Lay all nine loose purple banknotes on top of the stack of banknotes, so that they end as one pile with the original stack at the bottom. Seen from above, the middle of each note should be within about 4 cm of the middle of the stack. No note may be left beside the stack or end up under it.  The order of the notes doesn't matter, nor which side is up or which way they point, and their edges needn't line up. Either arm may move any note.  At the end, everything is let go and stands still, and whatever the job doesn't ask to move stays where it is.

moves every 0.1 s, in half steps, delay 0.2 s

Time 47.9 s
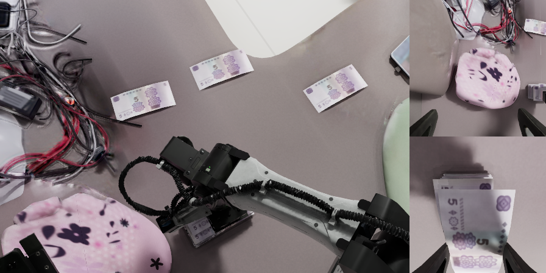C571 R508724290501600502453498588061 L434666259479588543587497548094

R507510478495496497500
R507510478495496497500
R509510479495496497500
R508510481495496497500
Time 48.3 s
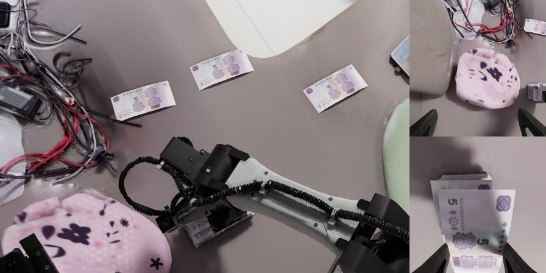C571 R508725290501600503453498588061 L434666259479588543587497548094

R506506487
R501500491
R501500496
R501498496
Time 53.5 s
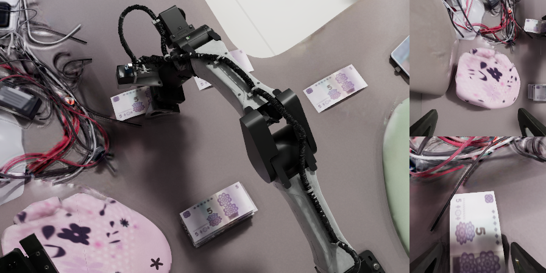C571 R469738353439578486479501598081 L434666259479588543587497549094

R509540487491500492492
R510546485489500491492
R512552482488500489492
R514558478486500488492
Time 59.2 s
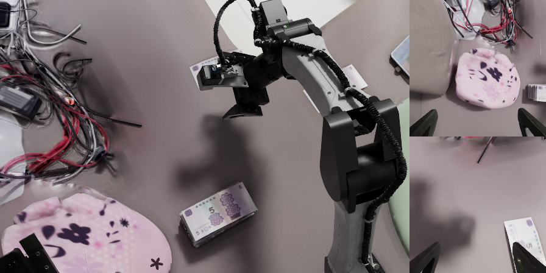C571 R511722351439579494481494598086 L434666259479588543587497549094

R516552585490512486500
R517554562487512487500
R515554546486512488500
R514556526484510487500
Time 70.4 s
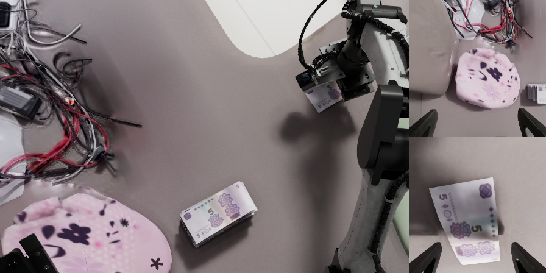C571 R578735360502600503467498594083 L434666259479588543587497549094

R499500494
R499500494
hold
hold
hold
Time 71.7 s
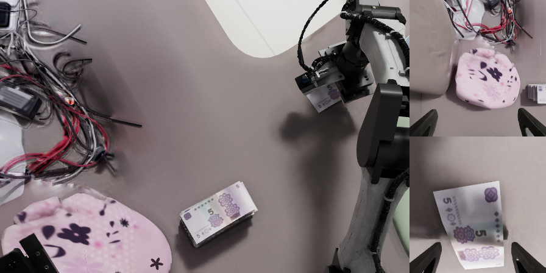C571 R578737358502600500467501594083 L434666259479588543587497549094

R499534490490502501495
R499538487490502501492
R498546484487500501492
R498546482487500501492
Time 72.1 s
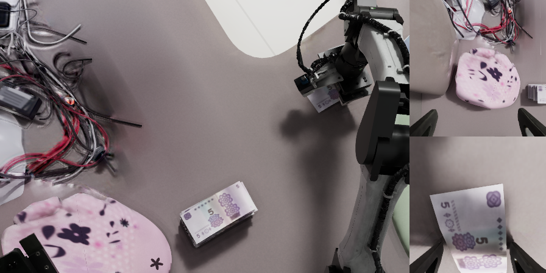C571 R578739358501600498467502594077 L434666259479588543587497549094

R499544480487502501492
R498484484495502497492
R497422491500502493492
R478402468502500494492
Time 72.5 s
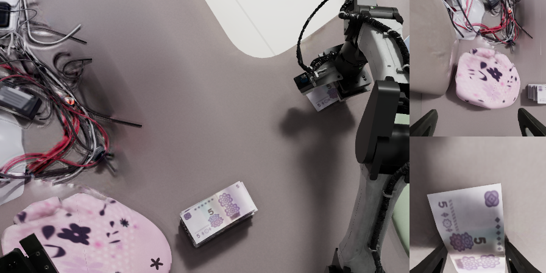C571 R578739359501600499467501594065 L434666259479588543587497549094

R457386457507500497495
R422390422508498498495
R394404393506498502506
R379428376505498503500
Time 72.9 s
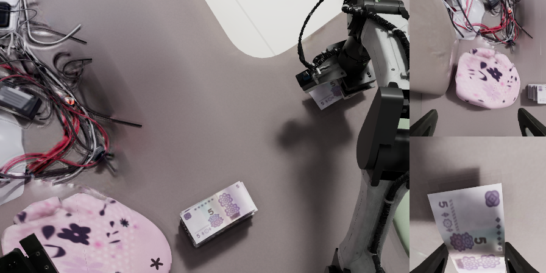C571 R575727355503600500467501594065 L434666259479588543587497549094

R379444376507500504500
R379456378507504504500
R379462383507506504500
R379470383506506506500
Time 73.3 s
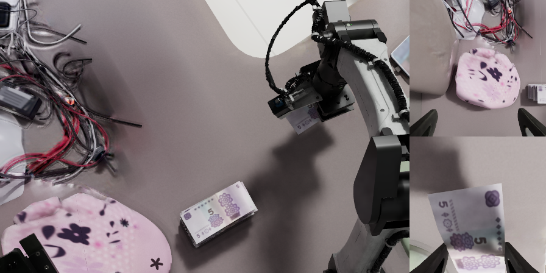C571 R556717335503600501461501592065 L434666259479588543587497549094

R381476380504508505500
R384484375501510506500
R385488373501510506500
R391496372498512506500
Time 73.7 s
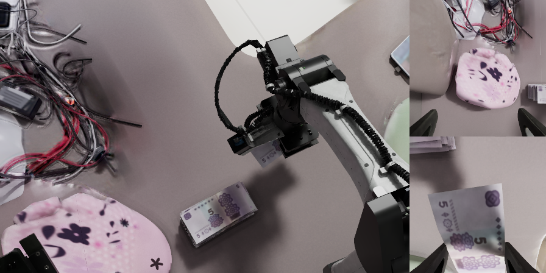C571 R535713317502600503457498590065 L434666259479588543587497549094

R394500374498514506500
R409518388498516503500
R420532401496516499500
R444540429496516499500
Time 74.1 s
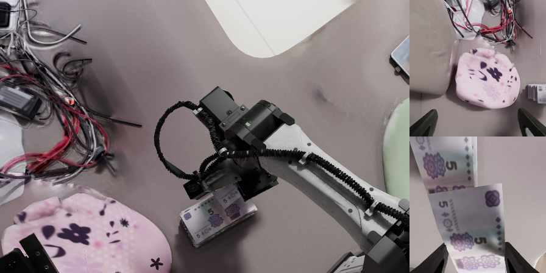C571 R517713298502600502454499589065 L434666259479588543587497549094

R456544454499516502500
R472542477499514504500
R476530489502510508500
R476520496503508509500
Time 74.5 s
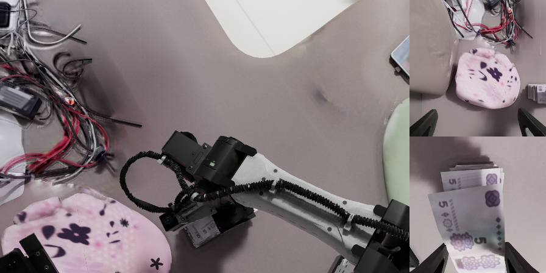C571 R511718288506600500457503590065 L434666259479588543587497549094

R478514497502504508500
R482514495502502508500
R483514496500502507500
R482512495502502508500
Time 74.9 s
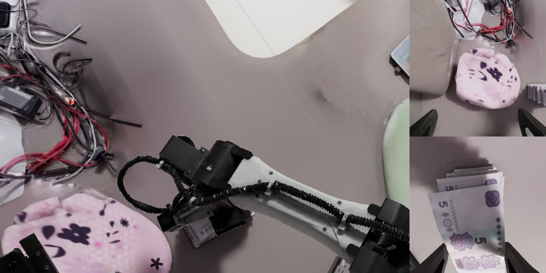C571 R510719288505600500459502591065 L434666259479588543587497549094

R484510494500502507500
R488506497
R491502499
hold
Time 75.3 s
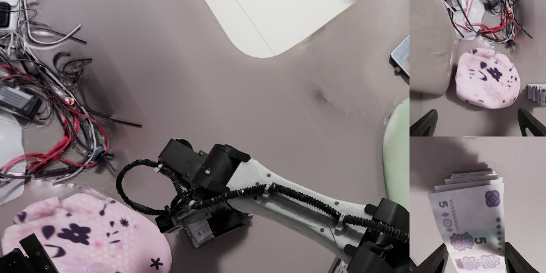C571 R509721287503600500460501592065 L434666259479588543587497549094

hold
hold
hold
hold
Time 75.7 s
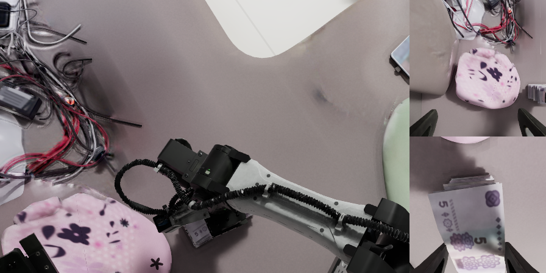C571 R508721288502600500460500592065 L434666259479588543587497549094

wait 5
R503500499501500498516
R503502499501500498516
R503486499502500501524
R502470501503500502515
R507434504504500505508
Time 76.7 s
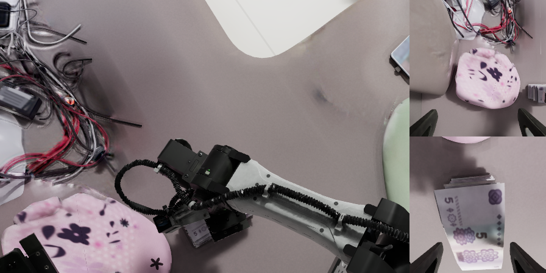C571 R508721287502600500460501592086 L434666259479588543587497549094

R513400506506500506500
R529368517507500507500
R552356523506498506500
R578374528
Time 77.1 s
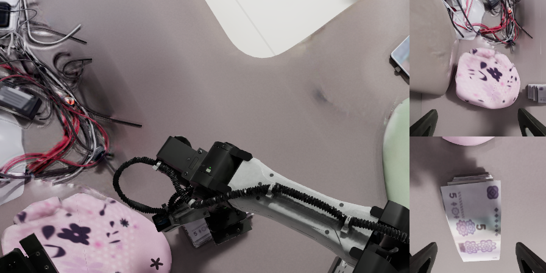C571 R507712288499600502460498592093 L434666259479588543587497549094

R593394526
R584426518497494491500
R570446511496492492500
R547464505496492492500
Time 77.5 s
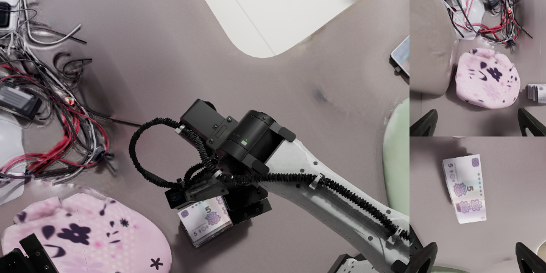C571 R517697295498600503463496593093 L434666259479588543587497549094

R534476503496492492500
R521478502498494496500
R516482501
R512484503
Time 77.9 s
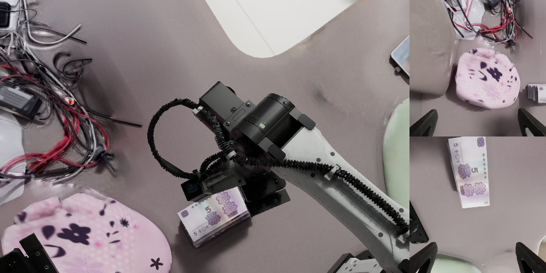C571 R521695295501600501461500592093 L434666259479588543587497549094

R512484503
R511484505
R511484505
R509488504
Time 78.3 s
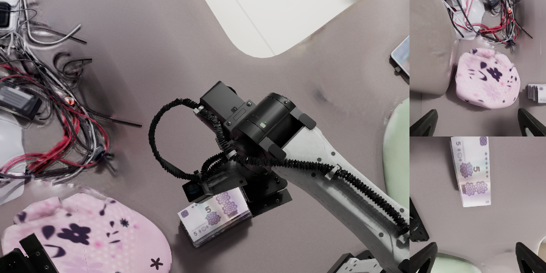C571 R522694295501600500460500592093 L434666259479588543587497549094

R507494500
R506498499
hold
hold
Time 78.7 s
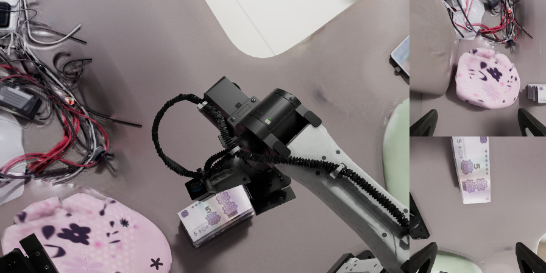C571 R523693296502600500460501592093 L434666259479588543587497549094

hold
hold
hold
hold
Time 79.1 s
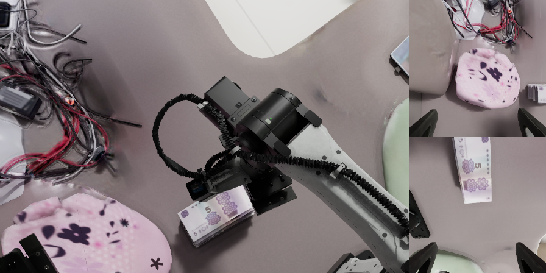C571 R523693295502600500460501592093 L434666259479588543587497549094

hold
hold
hold
hold
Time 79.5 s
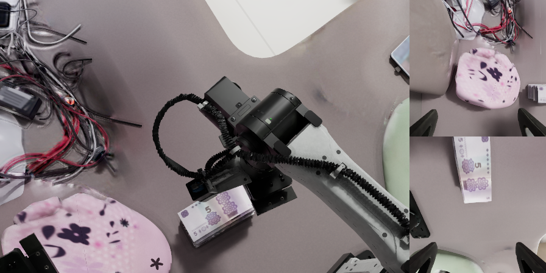C571 R523693296502600500460501592093 L434666259479588543587497549094

hold
hold
hold
hold
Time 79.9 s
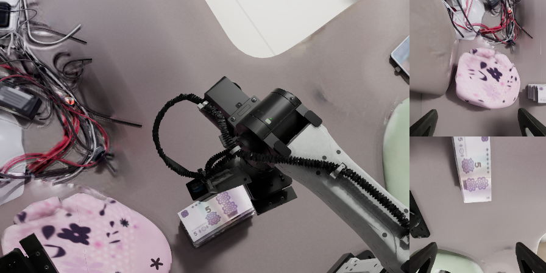C571 R523693296502600500460501592093 L434666259479588543587497549094

done
